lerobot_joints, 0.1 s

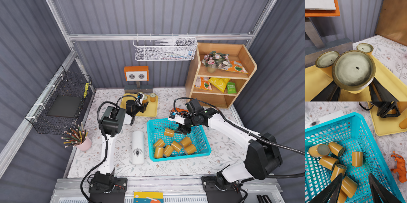R joints 27 86 62 -41 -23 -40, 278 -85 134, 17 53 -83, 96 -29 0, 59. L joints -13 135 68 52 19 5, 557 121 47, 82 -52 -25, -54 -84 -1, 49. Camera -123 60 873, 63 0 -77, -2 -100 -1
{"right_j1.pos": 26.8, "right_j2.pos": 86.3, "right_j3.pos": 62.5, "right_j4.pos": -41.4, "right_j5.pos": -23.0, "right_j6.pos": -40.3, "right_grip.pos": 65, "left_j1.pos": -12.9, "left_j2.pos": 135.4, "left_j3.pos": 67.8, "left_j4.pos": 52.2, "left_j5.pos": 19.4, "left_j6.pos": 4.8, "left_grip.pos": 54}

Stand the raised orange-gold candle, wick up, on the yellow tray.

{"right_j1.pos": 26.6, "right_j2.pos": 87.7, "right_j3.pos": 60.3, "right_j4.pos": -39.4, "right_j5.pos": -21.3, "right_j6.pos": -40.8, "right_grip.pos": 65, "left_j1.pos": -12.9, "left_j2.pos": 135.7, "left_j3.pos": 67.6, "left_j4.pos": 53.4, "left_j5.pos": 19.0, "left_j6.pos": 4.5, "left_grip.pos": 6}
